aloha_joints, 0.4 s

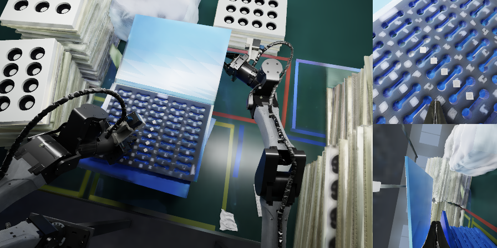R joints 10 161 133 31 -53 81, 656 -62 297, 46 89 3, 19 -6 -98, 2. L joints -25 78 56 -32 11 18, 310 132 298, 45 -43 -79, -71 -70 -3, 3. Camera 152 -64 943, 35 8 -93, 22 -97 0
[-0.432, 1.354, 0.974, -0.551, 0.199, 0.312, 0.03, 0.167, 2.813, 2.313, 0.547, -0.928, 1.414, 0.03]

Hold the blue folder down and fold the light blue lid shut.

[-0.428, 1.382, 0.946, -0.594, 0.183, 0.313, 0.02, 0.163, 2.463, 2.117, 0.520, -1.055, 1.100, 0.02]
